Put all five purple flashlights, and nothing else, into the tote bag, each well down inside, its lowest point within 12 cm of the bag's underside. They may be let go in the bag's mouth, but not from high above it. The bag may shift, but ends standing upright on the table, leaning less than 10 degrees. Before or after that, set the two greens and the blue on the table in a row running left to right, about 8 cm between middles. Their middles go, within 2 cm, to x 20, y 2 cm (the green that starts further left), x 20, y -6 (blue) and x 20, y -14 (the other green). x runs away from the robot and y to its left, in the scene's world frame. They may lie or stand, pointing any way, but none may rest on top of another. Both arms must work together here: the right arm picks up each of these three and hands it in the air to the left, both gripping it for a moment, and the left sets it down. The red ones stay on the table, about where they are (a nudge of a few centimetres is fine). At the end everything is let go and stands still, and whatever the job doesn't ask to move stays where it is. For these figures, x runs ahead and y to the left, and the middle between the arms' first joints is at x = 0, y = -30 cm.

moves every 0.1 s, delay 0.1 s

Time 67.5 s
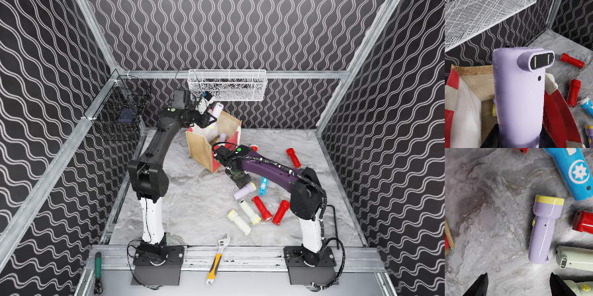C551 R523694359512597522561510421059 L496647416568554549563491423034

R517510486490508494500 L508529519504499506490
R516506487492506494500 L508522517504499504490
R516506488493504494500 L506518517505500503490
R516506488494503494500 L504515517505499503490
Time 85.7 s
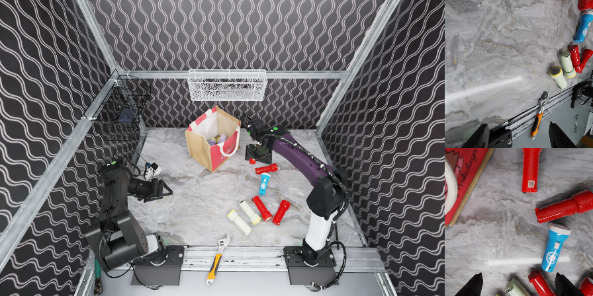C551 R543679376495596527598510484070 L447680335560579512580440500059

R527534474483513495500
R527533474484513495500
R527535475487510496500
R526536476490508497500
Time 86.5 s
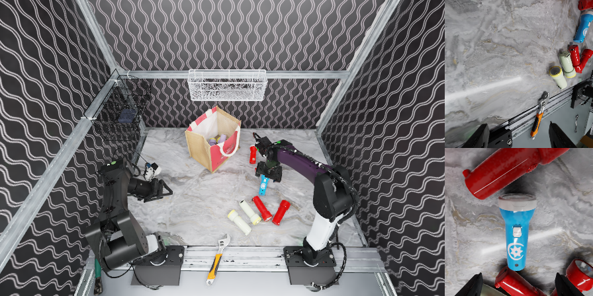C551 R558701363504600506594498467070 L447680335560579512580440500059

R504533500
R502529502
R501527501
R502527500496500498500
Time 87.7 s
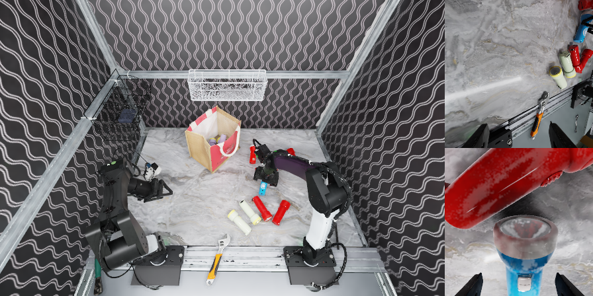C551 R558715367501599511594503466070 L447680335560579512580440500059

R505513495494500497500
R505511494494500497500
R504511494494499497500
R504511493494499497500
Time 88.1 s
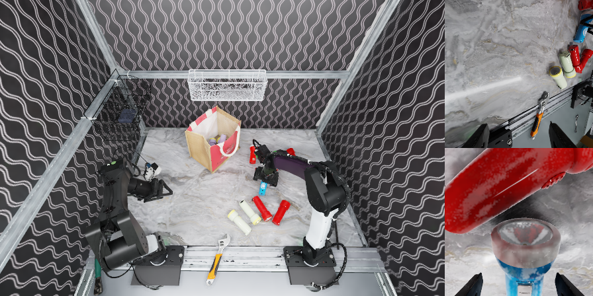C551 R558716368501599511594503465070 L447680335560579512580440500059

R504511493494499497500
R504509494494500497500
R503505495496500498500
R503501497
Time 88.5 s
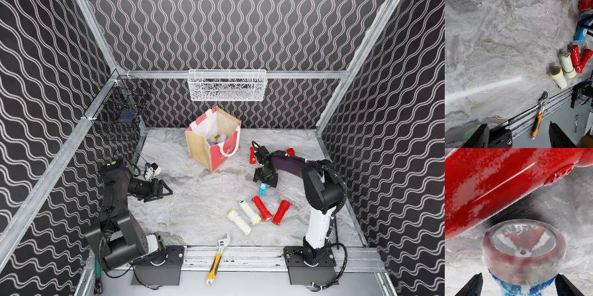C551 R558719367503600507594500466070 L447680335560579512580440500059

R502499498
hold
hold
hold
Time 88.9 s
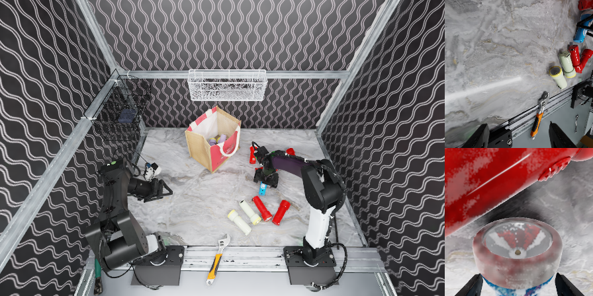C551 R559719366504600505594499466070 L447680335560579512580440500059

hold
hold
R499499501500500500460
R499499501500500500460
R499499501500500500460
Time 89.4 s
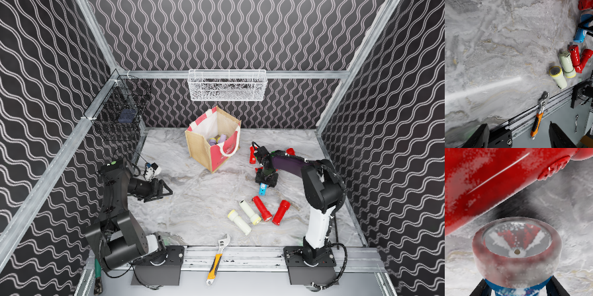C551 R559719366504600505594499466042 L447680335560579512580440500059

R500500500500500500467
R500501500500500500468
R500501500500500500468
R500496499
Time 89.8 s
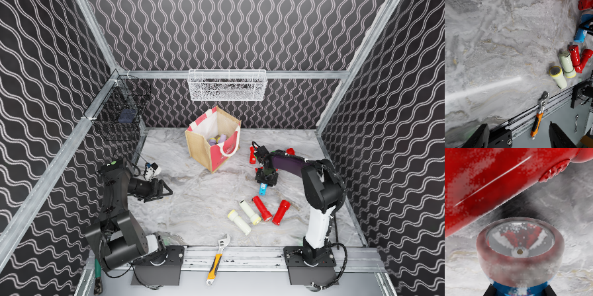C551 R559719366504600506594499466033 L447680335560579512580440500059

R500491499
R499476498
R498461499
R497462499
R489461493502500502490
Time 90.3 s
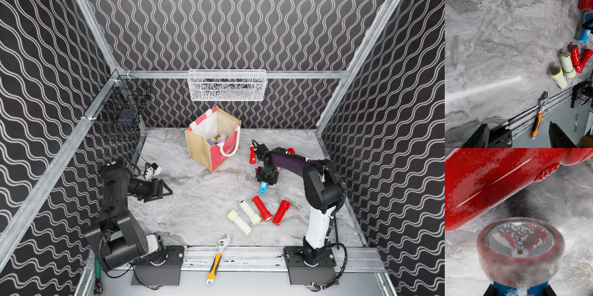C551 R559716366504600504594497466033 L447680335560579512580440500059

R481464484501499503490
R476468481500499504490
R470470481501498512490
R469473482502498519490
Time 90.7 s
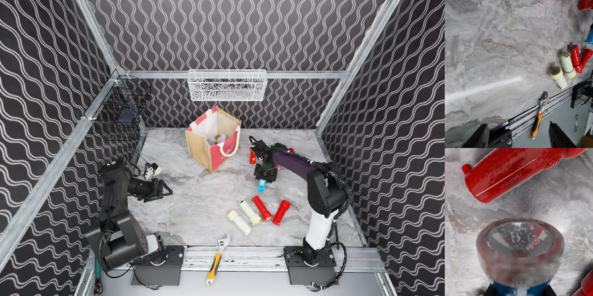C551 R554706364502600505595500468033 L447680335560579512580440500059

R468476482502497524490
R464481481502495527490
R459485483502494528490
R456485485503494530490
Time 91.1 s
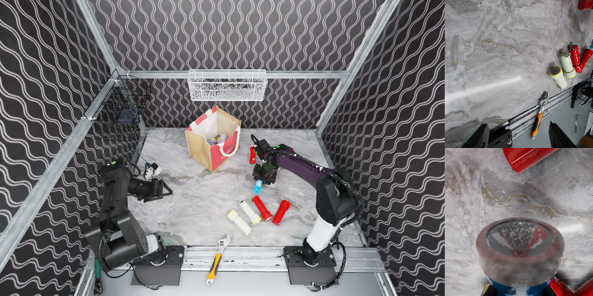C551 R547700359483598505594518470033 L447680335560579512580440500059

R453484486504493531490
R452481487505493532490
R450480489506493532490
R449479490506493533490
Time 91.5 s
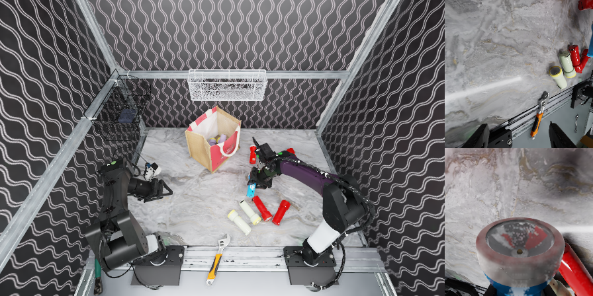C551 R537699354460591505588540474033 L447680335560579512580440500059

R449477491507494533490 L507500500500500498500
R449476492507494534490 L514500499500499496500
R448473493508494535490 L528499497501498489500
R448471494508493535490 L539497497502497482500
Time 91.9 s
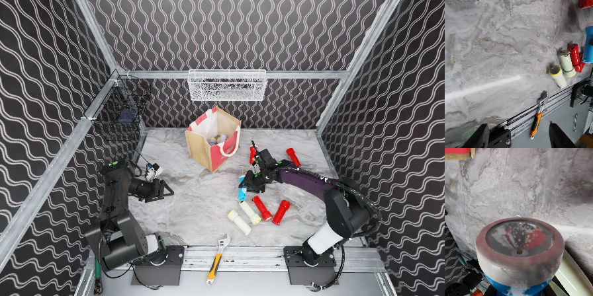C551 R525698350438578505576561478033 L449681335561579511579439500059

R448469495509493535490 L546493498503496478500
R449466495510493536490 L549491501504496475500
R461469497509494529490 L535489504504495481500
R462471498509493528490 L534488506504495480500
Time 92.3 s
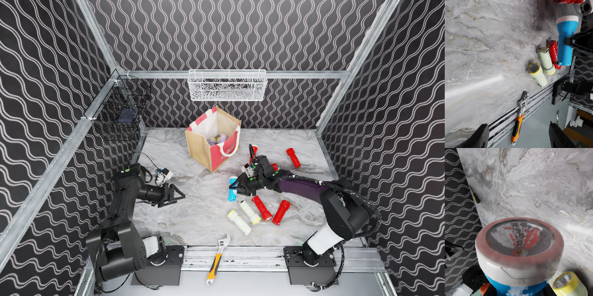C551 R513695348420559505558580483033 L463682331574567510567426500059

R464473498509493527490 L534487508504494480500
R468478496508494524490 L531490506503496482500
R471479493507493523490 L528488507503496482500
R474476495508494522490 L523487510503495483500
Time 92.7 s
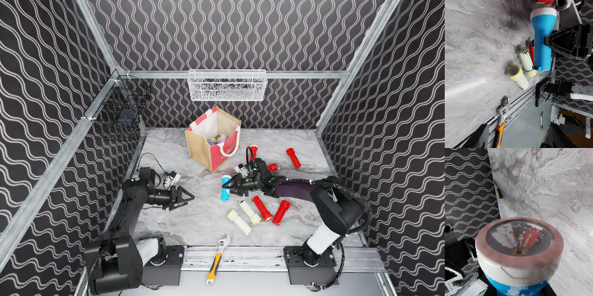C551 R505693349410544505543590488033 L473681330583554513555416502059

R476475496508494521490 L522489509503496484500
R479477494508494519490 L519488508503497485500
R484478493507494516490 L514487509504497488500
R486479493507495513490 L511488509504498491500
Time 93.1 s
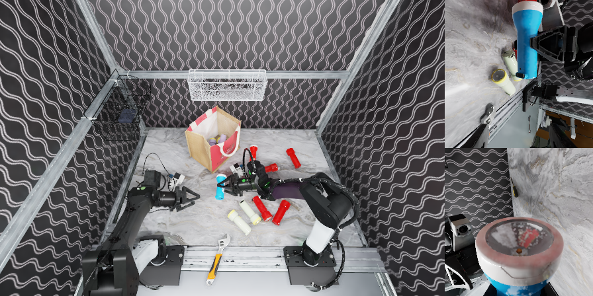C551 R499691349405531505530595491033 L478681331589544516544410504059

R488481492506495510490 L510489508504499493500
R487483492505496509490 L510491507504499494500
R486484492505496508490 L509492506504499495500
R486484494505496508490 L509492505504499495500
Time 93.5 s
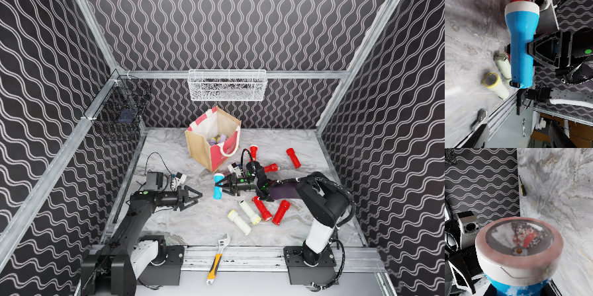C551 R497690349404526504526596493033 L481681332590539517539408505059

R488483496506497507490 L507491506504500496500
R490482498506497507490 L504492505504500497500
R492481499506498507490 L502493505504500498500
R492482498506498507490 L502494504504500498500
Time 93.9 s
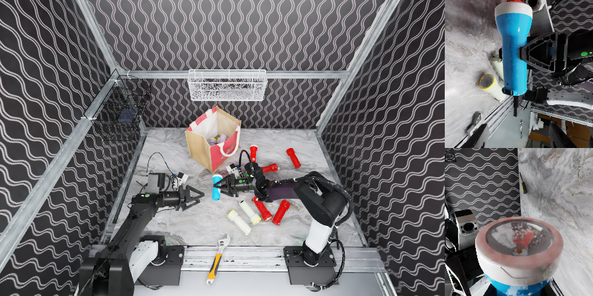C551 R495690348403526502525596492033 L483680332591537518537407505059

R493484498506498507490 L502494503504500498500
R493484498506498506490 L502494503504500498500
R494486498505498506490 L501495502503500498500
R496489499504499505490 L501496501
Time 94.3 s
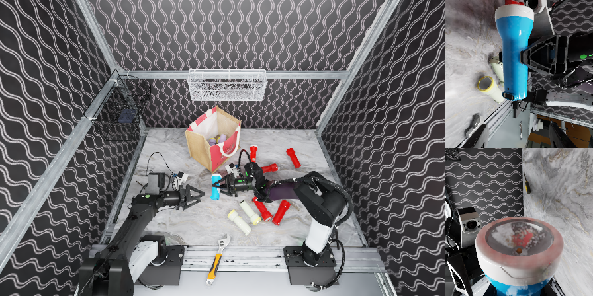C551 R494688348403523502523597494033 L483679333591536519536407504059

R497491500503499503490 L501498500
R499495500
hold
hold
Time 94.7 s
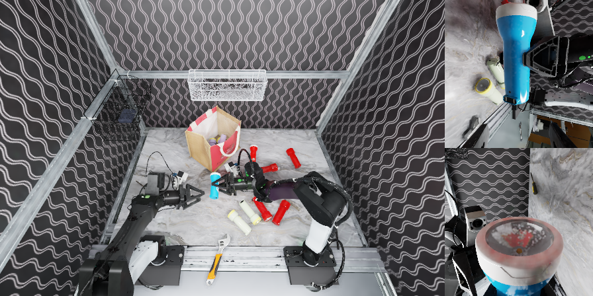C551 R493685348402520502520598497033 L483679333592535519535406502059

hold
hold
hold
L506503502
L512507504
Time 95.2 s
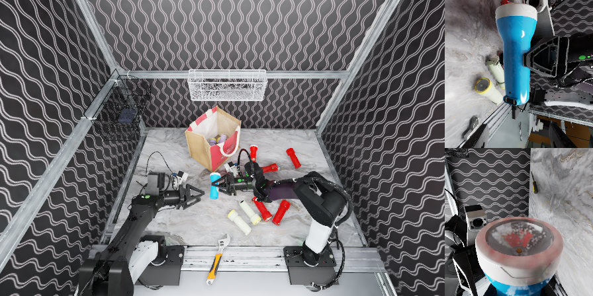C551 R493685348402520502520598498033 L484679333592534519535406502059

L518510508501500501500
L518511513502497502500
L516509518503495502500
L510506519503494502500
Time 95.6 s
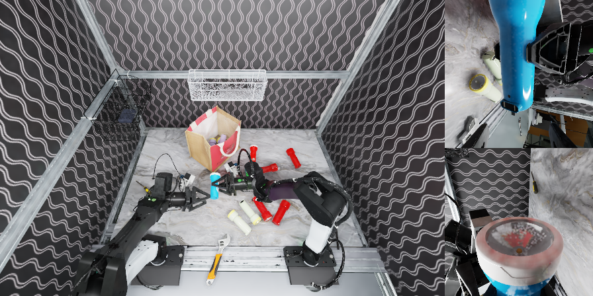C551 R493685348402520502520598498033 L490682331593534513534406502059

L507503519504493502500
L507502517504494502500
L507504514503495502500
L506505513502495502500
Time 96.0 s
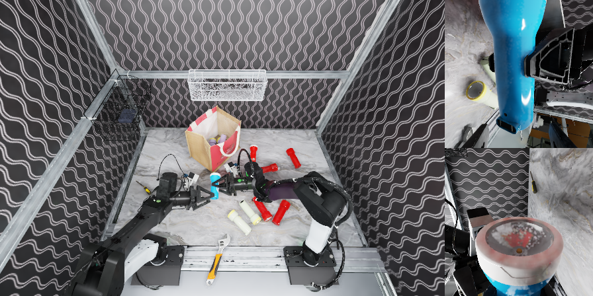C551 R493686348402520502520598497033 L494683333593534514534406501059

L504505513502494502500
L505504512502495502500
L505504513502495502500
L504504512502495502500
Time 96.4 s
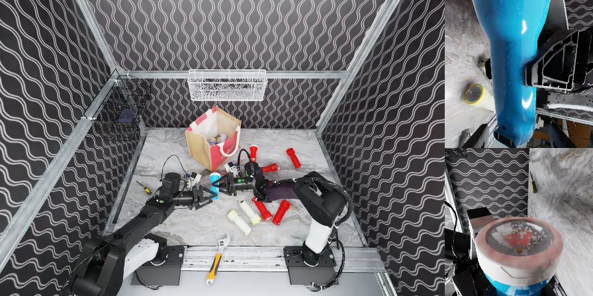C551 R493686347402520502520598497033 L496684334593534515534406501059

L501503511502495502500
L499502510502495502500
L498502510501495502460
L498503509501496502460
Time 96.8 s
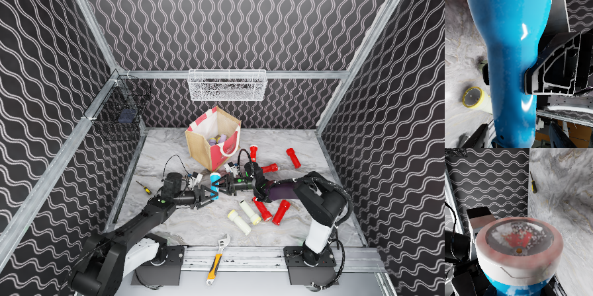C551 R493686347402520502520598497033 L497684334593534516534406501050

L498502509502496501460
L499500508502497501465
L499499507502497501466
L499499506502497501465
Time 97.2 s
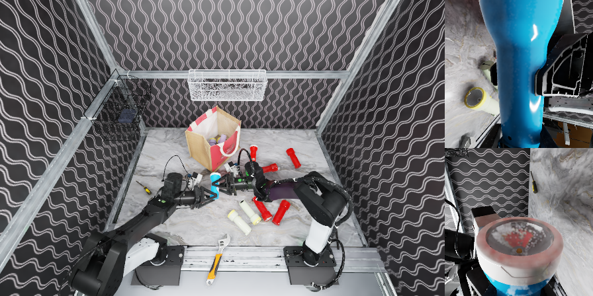C551 R493685348402520501520598498033 L497685335593534516535406502035

L499499506502498501490
L499499506
L499499505
L500499504
L500499504
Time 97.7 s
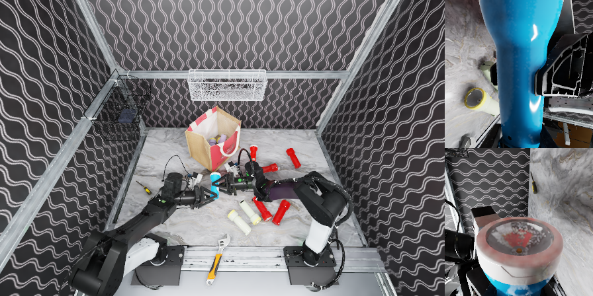C551 R493686348402520502520598498033 L497685335593534516535406502035

L499499504
L499499504
L499499504
R499500498 L499499503
L500499503
L500499503
R499500498 L499499503
R499500498 L499499502
